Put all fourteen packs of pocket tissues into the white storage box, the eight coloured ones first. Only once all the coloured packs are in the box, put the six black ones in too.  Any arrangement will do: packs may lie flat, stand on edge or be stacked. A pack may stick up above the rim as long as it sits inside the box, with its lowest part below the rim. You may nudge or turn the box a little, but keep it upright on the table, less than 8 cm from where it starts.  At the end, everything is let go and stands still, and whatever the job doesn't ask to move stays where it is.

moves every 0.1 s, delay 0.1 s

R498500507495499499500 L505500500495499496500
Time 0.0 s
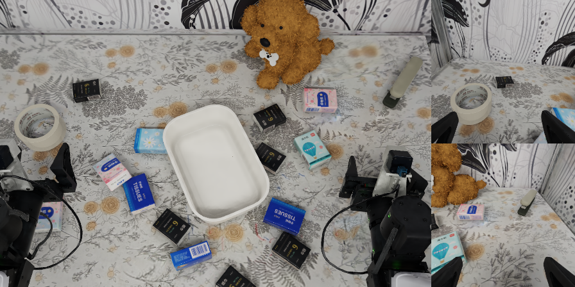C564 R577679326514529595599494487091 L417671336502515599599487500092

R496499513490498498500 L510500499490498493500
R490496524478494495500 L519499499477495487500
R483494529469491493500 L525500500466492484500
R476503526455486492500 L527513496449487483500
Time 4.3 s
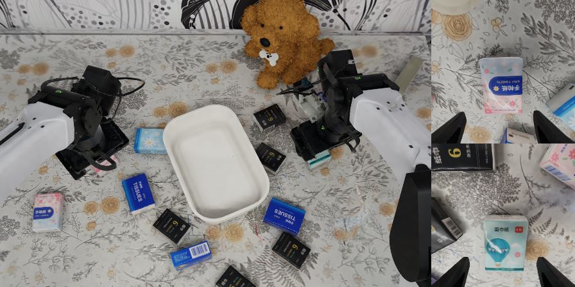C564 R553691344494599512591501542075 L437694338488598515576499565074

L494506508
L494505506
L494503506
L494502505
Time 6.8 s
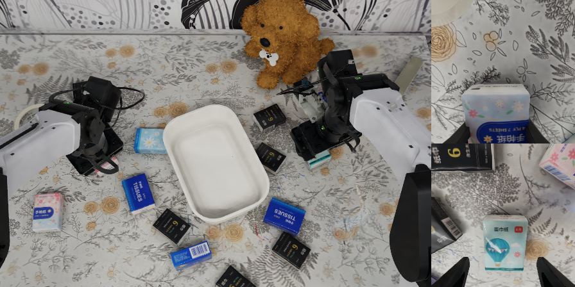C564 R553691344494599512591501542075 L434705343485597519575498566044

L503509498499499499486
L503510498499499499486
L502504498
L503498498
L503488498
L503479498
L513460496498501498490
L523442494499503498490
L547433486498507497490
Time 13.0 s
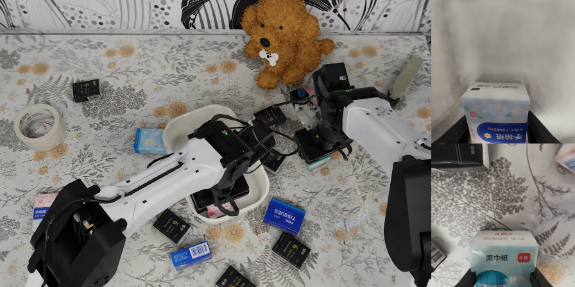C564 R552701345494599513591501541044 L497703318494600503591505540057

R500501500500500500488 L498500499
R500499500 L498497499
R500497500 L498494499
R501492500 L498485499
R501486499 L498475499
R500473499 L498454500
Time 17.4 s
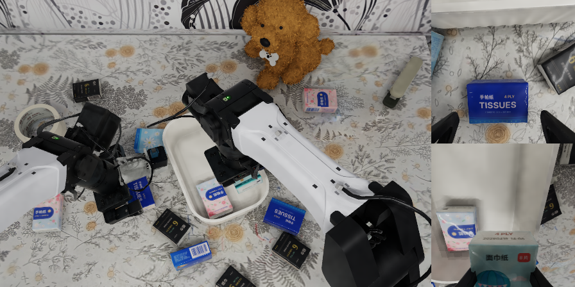C564 R513679324513599504591487540044 L457696320529595510537498407090

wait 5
R499515499502499501490
R498529498504499503490
R498540499504499503490 L501509501
R493540506506500504490 L502519502
R489530512507500504490 L502526503
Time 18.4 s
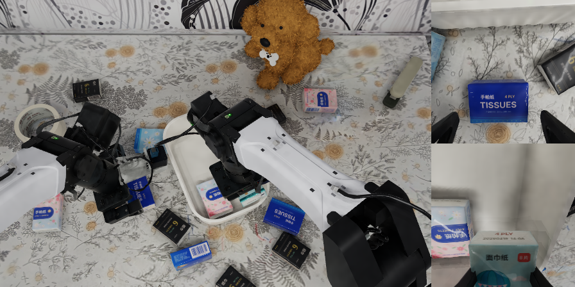C564 R515688320514599503590486541044 L457695320529595511537499407090

R489524511505500504490 L502533501
R492517509503500503508 L500538496497499502500
R495516507 L499536494497499502500
R497514504501500501515 L499529494497499501494
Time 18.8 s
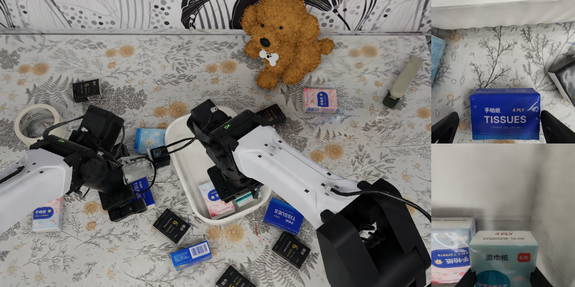C564 R513693322511599508591487540044 L458701322530595512537500407090

R498513503500500500515 L498523495497499501494
R499508502499500500509 L498519495497499502463
R499504502 L497518493496499502466
R499495502 L497513492496499502483
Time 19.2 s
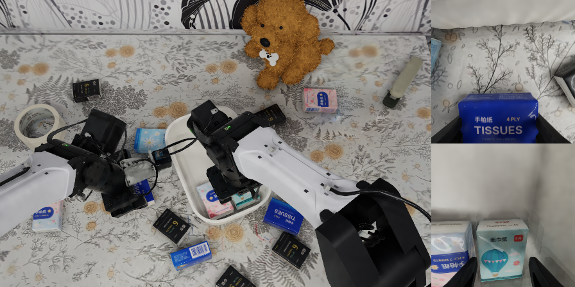C564 R513693323511599508591487540058 L459702323531594514537502407067

R498486503 L497508491495499502487
R500466502502499502500 L496500491495499502487
R502450500504498504500 L497492491495499502487
R516438490507487509500 L500474495496499502490
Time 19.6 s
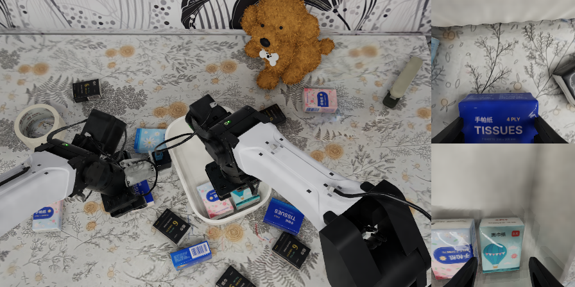C564 R513687323510599509591487540058 L458702322530595512537500407065

R528430483511477515500 L503458498498499502490
R540445474511465517500 L518446507498499504490
R544464473511458517500 L531445511495499507490
R533497479509457514500 L543458515492498511490
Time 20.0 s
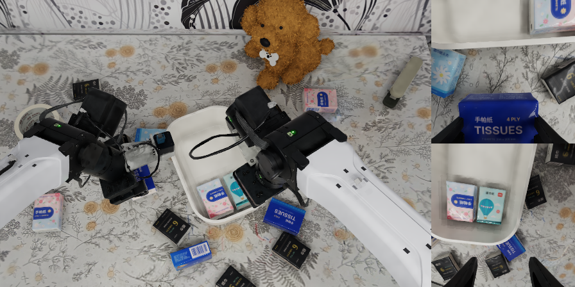C564 R525667314495598520583493555058 L463685326531594515536503407065

R521521483507457511500 L545480515487496514490
R506543492503465509512 L536510510483493516490
R497554498502472507512 L528525507483492517490
R490549506502481506512 L514535501486492514490
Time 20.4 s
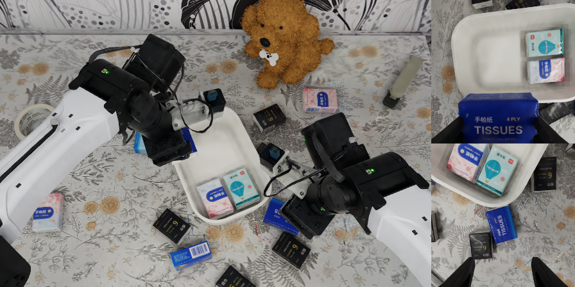C564 R537676305481597516561499580070 L485672337525596513536503407066

R487544511502487505506 L506537499489494512490
R486531515502491505500 L497535495492495509490
R488522514502494505500 L497531498495497507490
R490516511502496504500 L496527499496498505490
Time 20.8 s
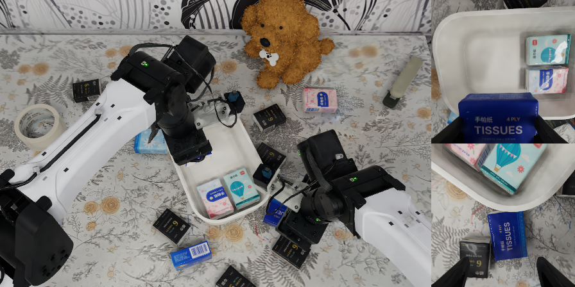C564 R536687306478597513553500585075 L488677337518598508539500408066

R491515507501496504500 L497528499496498505490
R493513504500497503500 L497527498496498505490
R494511503499497503500 L497526498496499505490
R494509503499498503500 L497526497496499505490
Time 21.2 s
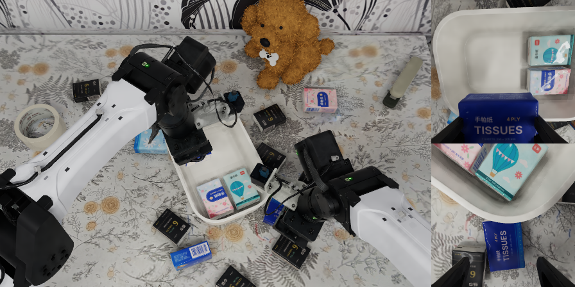C564 R535689308477596515552499585075 L488678337518598508539501408066

R495508502499498503500 L497525498496499504490
R495508502499498503500 L497525498496499504490
R495508502498498503500 L498521498496499504490
R496507501498498502500 L499513499498499503490
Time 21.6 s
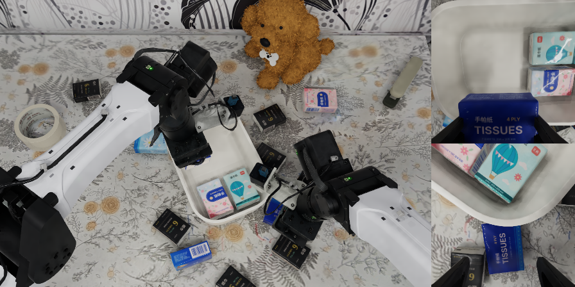C564 R534690308477596515552499585075 L487682337516599506540499408065

R497504500 L500504499
R498500501
L499497500
L499496500
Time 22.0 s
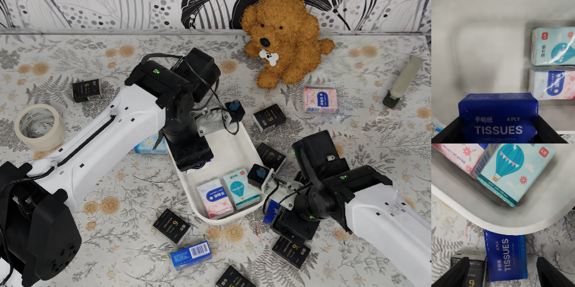C564 R533691308475596513550502586075 L487685336513599505540499408065

L499496500
L499496500
L499497500
L499497500
L500497500
L500496500
L500496500
L505495502502500495490
L511495504504500491490
L511508504504500492490
